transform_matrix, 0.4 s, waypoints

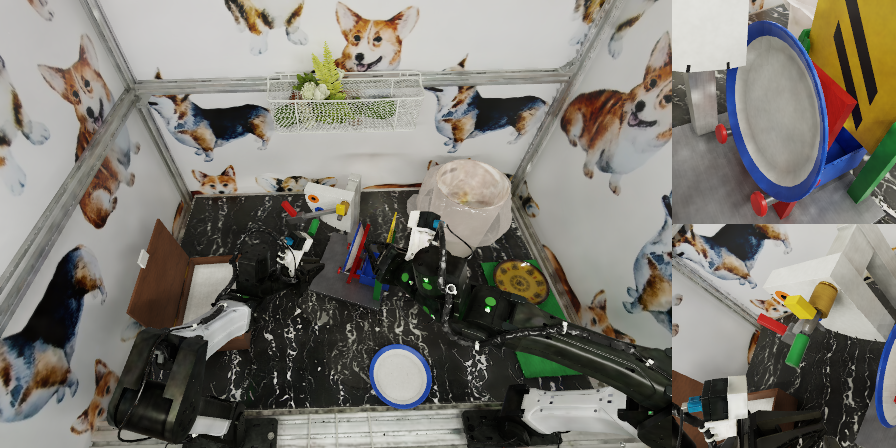R 272 -16 333, 83 49 -26, 22 -73 -65, 35. L 340 111 167, 54 -78 -32, -78 -61 15, 21. Camera -128 69 894, 63 -1 -77, -3 -100 -1
right matrix: 0.507 0.219 0.834 0.272 -0.486 -0.726 0.486 -0.016 0.712 -0.652 -0.261 0.333; gripper: 0.035
left matrix: 0.316 -0.781 0.539 0.340 -0.170 -0.605 -0.778 0.111 0.933 0.154 -0.324 0.167; gripper: 0.021

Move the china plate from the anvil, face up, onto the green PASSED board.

right matrix: 0.515 0.237 0.824 0.268 -0.487 -0.710 0.508 -0.015 0.705 -0.663 -0.251 0.336
left matrix: 0.207 -0.805 0.555 0.341 -0.201 -0.590 -0.782 0.089 0.957 0.050 -0.285 0.151; gripper: 0.020
